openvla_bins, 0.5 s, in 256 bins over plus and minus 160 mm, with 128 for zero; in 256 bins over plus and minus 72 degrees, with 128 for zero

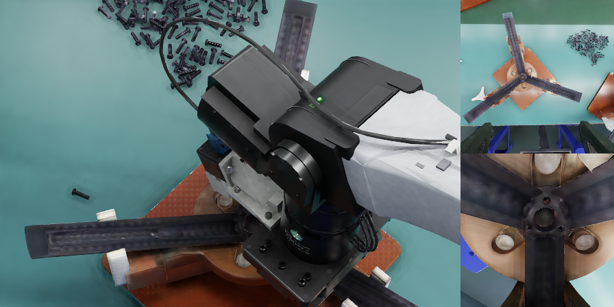R 65 96 800, -1 46 89, 69 -64 34, 32. L -318 -138 653, 9 -2 100, 99 13 -8, 92. Camera 836, 1 -46 -89

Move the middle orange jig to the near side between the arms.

127 127 128 129 129 128 200 128 128 128 128 128 128 255
